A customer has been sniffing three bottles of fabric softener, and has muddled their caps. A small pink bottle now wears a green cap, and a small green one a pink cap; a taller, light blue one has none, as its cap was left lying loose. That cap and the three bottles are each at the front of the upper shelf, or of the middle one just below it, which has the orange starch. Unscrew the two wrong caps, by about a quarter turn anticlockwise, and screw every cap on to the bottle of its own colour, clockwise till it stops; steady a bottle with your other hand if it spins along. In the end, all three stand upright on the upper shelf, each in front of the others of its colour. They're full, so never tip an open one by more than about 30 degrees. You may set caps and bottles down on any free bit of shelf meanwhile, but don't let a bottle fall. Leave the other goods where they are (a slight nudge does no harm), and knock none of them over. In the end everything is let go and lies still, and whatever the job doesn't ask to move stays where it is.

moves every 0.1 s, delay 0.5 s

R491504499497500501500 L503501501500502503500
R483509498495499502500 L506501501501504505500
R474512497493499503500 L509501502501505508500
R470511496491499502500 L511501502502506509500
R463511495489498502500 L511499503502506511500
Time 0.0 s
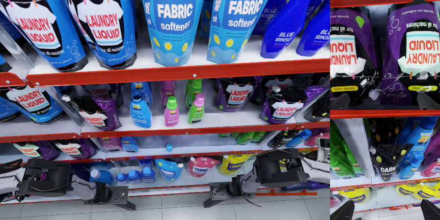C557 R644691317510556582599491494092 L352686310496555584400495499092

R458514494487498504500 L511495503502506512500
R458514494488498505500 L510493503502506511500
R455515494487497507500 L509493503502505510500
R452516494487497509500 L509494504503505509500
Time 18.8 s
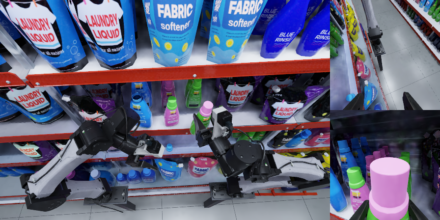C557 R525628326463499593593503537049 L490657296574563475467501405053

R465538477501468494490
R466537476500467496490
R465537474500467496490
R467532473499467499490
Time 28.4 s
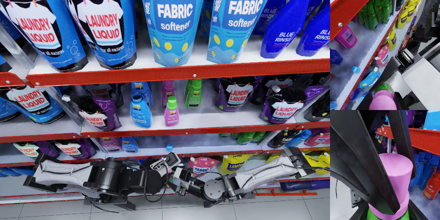C557 R493680293410506544543494590049 L500668292564567538548503413030

R500502502 L496480501
R501504502 L492480498500499497490
R501506501 L489481495
R500506501 L489484495
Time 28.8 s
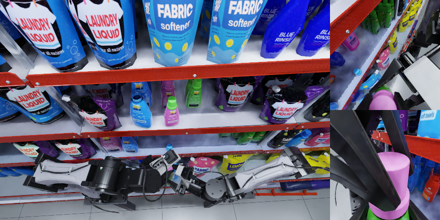C557 R493676293412502547547498588049 L500664293564566540550504413030

R500506500501499497490 L486485496
R498506497502497497490 L484488501
R498505497502497498490 L483488501
R498504496501497498490 L482486503501497498490
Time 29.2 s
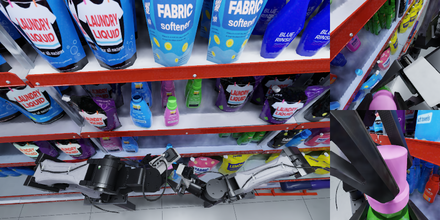C557 R493675294412501548548501588049 L500661292564565540550503414030

R498503496501497498490 L481484504502497498490
R499503497501497498490 L481483505502496497490
R499502497 L483484506502496497490
R499501497 L485485509502496497490
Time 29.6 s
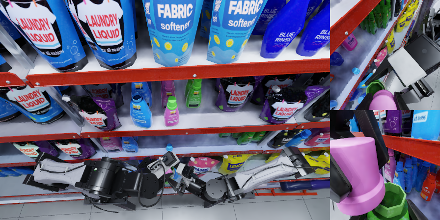C557 R493676295413502550550500587049 L499661288565566537548502412030

L487485510502497497490
L488485509502497497490
L488485509502497497490
L488485509502497497490
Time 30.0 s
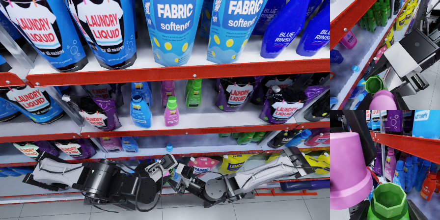C557 R493677295413503549549499587049 L497661287564567537548502412030

L490487508502497497490
L493493506502498498490
L497499504
L500502502
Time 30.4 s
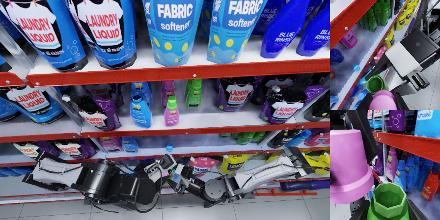C557 R493677294412503548548499588049 L496660287564567537549502413030

L502503500
L502503499
L502503499
L501503499
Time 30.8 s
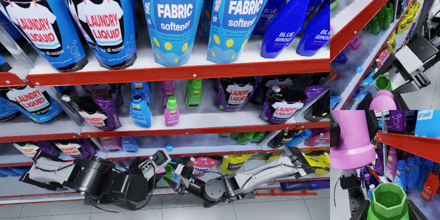C557 R493677294412503548548498588049 L493656289566564540551501414030

R501498501 L501503500
R501498501 L501503500
L501503500
L501503499
L502503499
L501503499
L501502499
L501501499
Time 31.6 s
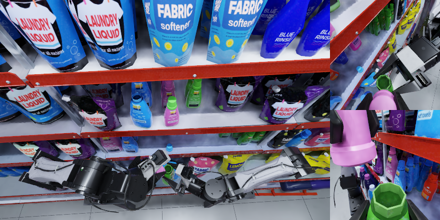C557 R493677294412503548548499588049 L493656289566564540551502414030

hold
hold
R507497507501504500490 L492503505500499500490
R515493515503507499490 L483506509500497500490
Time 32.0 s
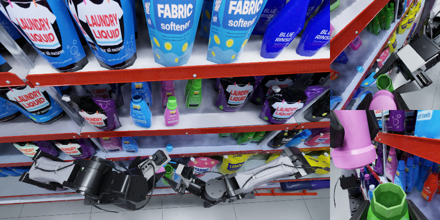C557 R493677294412503548548499588049 L493657289565564540551502414030

R523485523503511498490 L473513515499495499490
R528481530502515498490 L467514522499492497490
R523484527502515497490 L472510521499492496490
R520475525501515497490 L480515519499491496490
R519468524501515498490 L487521518500491496490
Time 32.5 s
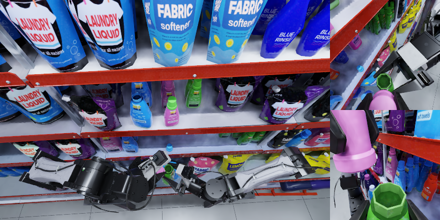C557 R494675294412502548548499588049 L492659289564566540551504414030

R521460526501517498490 L488530521500489496490
R518469521500514499490 L493516516499491494490
R519471520500514498490 L498514515499491492490
R520473520500515497490 L502517516499490491490
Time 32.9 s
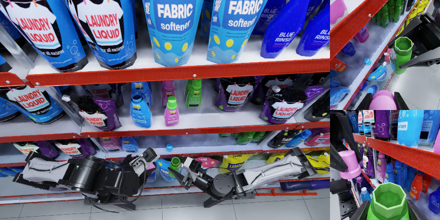C557 R501671301418502557557497582049 L482665295560566544555505417030

R523465523500517497490 L501529519499489493490
R520470520500514498490 L502519515499490493490
R520472520500514498490 L505517514500491491490
R520475519500513496490 L506518515500491490490
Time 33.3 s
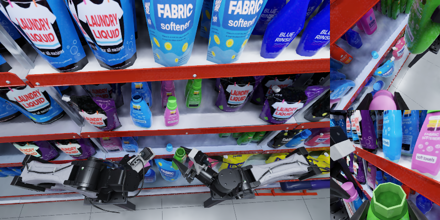C557 R505660307424501565565497576049 L478676300554568549561508421030

R522468520500514496490 L504528519500489492490
R517474517500512497490 L504518515500491492490
R516479516500513496490 L507517515501491491490
R515484516501514494490 L507519517501490490490
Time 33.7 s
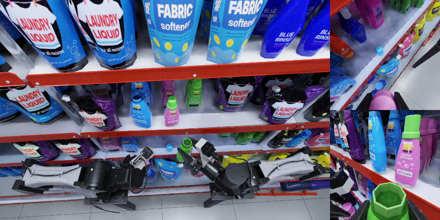C557 R511650312432500573573499568049 L477688304549569553567509426030

R517478517501517494490 L505527521501489491490
R515481514500515496490 L506518517501491491490
R516485513500516496490 L508515519501491491490
R515490513500518495490 L509517523501490491490
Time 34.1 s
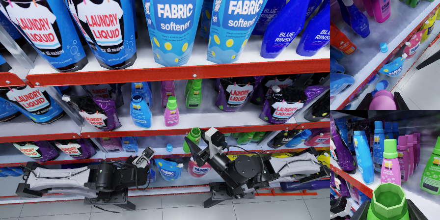C557 R517639317439499580580501561049 L476699308544569557572510432030

R516490513500520495490 L506526528501488493490
R512493510500516495490 L507517520501492493490
R510495514500514496490 L510511524501492491490
R508497518500513496490 L511507531501491489490
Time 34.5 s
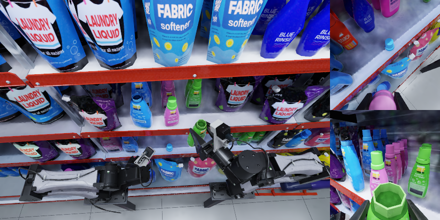C557 R522632320449500586586500551049 L475709313540569561578509438030

R506496522500513496490 L509511538500489490490
R500497524500509496490 L512517537500492492490
R493499525500504496490 L518517536500496491490
R490500517500500497490 L519510525500500491490
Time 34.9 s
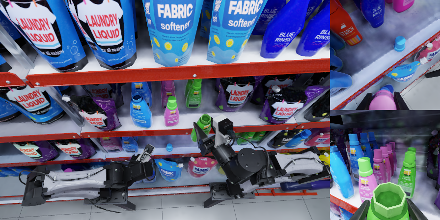C557 R525630323460501592592499540049 L474718319533568565584509447030

R486499516500497497490 L522508522501503491490
R484499518500496498490 L524509520501504491490
R485498525500497498490 L523515521501504493490
R483497526500496499490 L520518520501504494490
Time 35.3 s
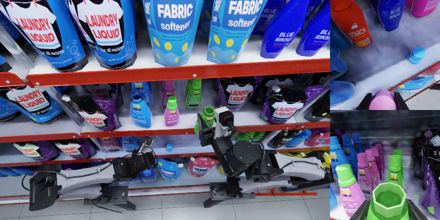C557 R529629332475501597597498525049 L473726331524568569592508461030

R482497521500495501490 L520515516501504493490
R483496518500495502490 L518514514502504493490
R486501511501495503490 L516515509502504493490
R489506507501496503490 L513516506501504493490
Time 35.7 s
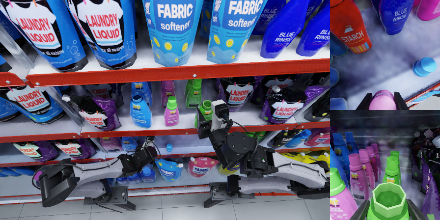C557 R528630339476502597597496524049 L476732338524568569592506462030

R491505503501497504490 L512509504501503493490
R494509501501498503490 L511503503501503494490
R497507501501499504490 L508503501500503496490
R499507501501500504490 L507503500499503497490
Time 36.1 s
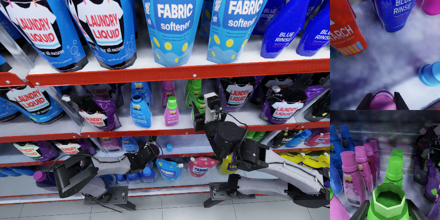C557 R525633345475504597596492525049 L478739342525568569592506461030

R500502501502500504490 L506503500498503497490
R500500501502500505490 L505503500498503498490
R500500501502500505490 L505503499498503498490
R500501501501500504490 L504503499
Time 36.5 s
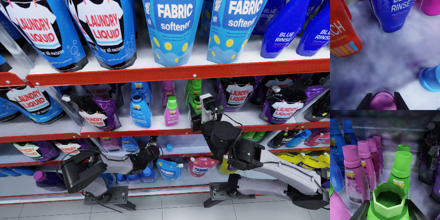C557 R523637346472505596596492528049 L479741343527565571592504461030

R500503501501500504490 L503503498
R499506501 L502503498
R499506502 L501502497
R497505502 L501502497
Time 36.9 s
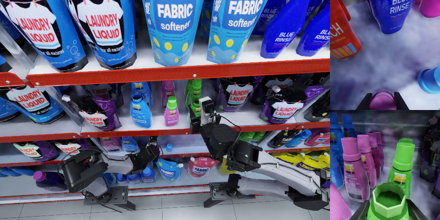C557 R523640345472504596596493528049 L480741343529565571592502460030

R496505503 L501502497
R496505502 L501502497
R496505502 L501502497
R496505502 L501502497
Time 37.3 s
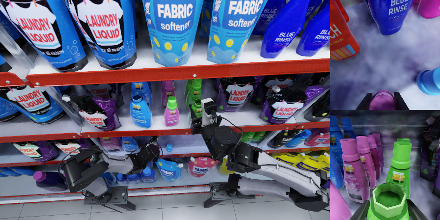C557 R524640345472502596596496528049 L480741344530564571591502460030

R496505502 L501502497
R497505502 L501502498
R497505502 L501502498
R497504501 L501502498
R498504501 L501502498
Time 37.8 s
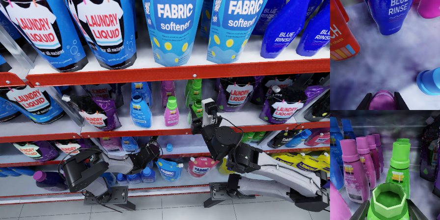C557 R524640345472501596596496528049 L480741344530564571591502460030

R499503500 L501502498
R499503500 L500502498
R499503500 L501502498
R499503500 L501502497
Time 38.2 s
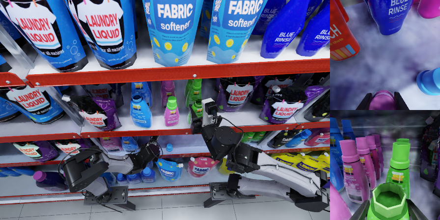C557 R524640345472501596596497528049 L480741344530564570591502460030

R499503500 L501502498
R499502500 L500502498
R499503500 L500502498
R499502500 L500502498
R499502500 L500502498
R499502500 L500502498
R499502500500500499539 L500502497499500500524
R499502500500500499539 L500502497499500500524
R499502500500500499533 L500502498499500500521
R501497499 L497496504502497501500
R503495499 L496493507504496501500
R504495499 L496493507504496501500
R504495499 L497493507504496501500
